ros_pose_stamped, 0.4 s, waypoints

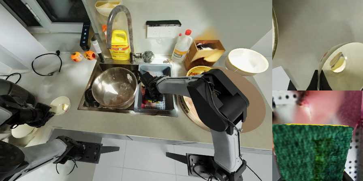R 353 -53 -58, 24 -5 -97, -11 -99 2, 68. L 158 504 51, 31 12 -94, 91 -32 26, 5. Camera 47 3 578, 48 9 -87, 10 -99 -5
right_pose: {position: {x: 0.3531, y: -0.0527, z: -0.0577}, orientation: {x: 0.991, y: -0.052, z: 0.122, w: 0.017}}
right_gripper: {position: 0.0680}
left_pose: {position: {x: 0.1579, y: 0.5040, z: 0.0512}, orientation: {x: 0.795, y: 0.582, z: 0.165, w: 0.044}}
left_gripper: {position: 0.0051}

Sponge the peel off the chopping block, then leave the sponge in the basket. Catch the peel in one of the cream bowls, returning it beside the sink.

right_pose: {position: {x: 0.3564, y: -0.0564, z: -0.0683}, orientation: {x: 0.991, y: -0.049, z: 0.126, w: 0.012}}
right_gripper: {position: 0.0554}
left_pose: {position: {x: 0.1585, y: 0.5070, z: 0.0500}, orientation: {x: 0.792, y: 0.580, z: 0.185, w: 0.046}}
left_gripper: {position: 0.0000}
